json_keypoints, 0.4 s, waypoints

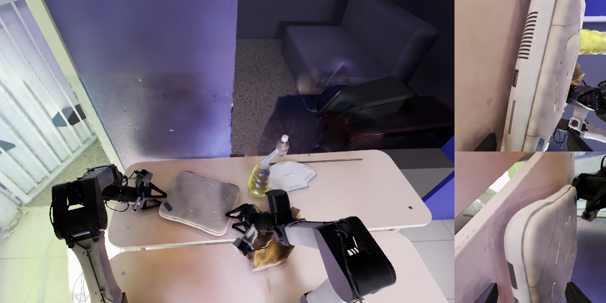R 291 -55 35, 30 84 -46, 26 39 88, 59. L 384 202 35, 6 -90 -44, 2 -44 90, 60. Camera -92 -4 800, 68 -5 -73, -5 -100 2
{"right": {"points": [254.8, -155.6, 90.5, 280.5, -70.7, 0.5, 301.2, -39.8, 70.4]}, "left": {"points": [376.6, 309.5, 87.8, 385.0, 184.5, 71.0, 383.2, 219.3, -0.5]}}

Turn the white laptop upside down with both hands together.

{"right": {"points": [261.2, -147.8, 83.0, 288.1, -59.4, -2.3, 306.5, -31.8, 65.3]}, "left": {"points": [371.2, 301.5, 81.8, 381.0, 177.0, 67.6, 378.2, 207.2, -1.1]}}
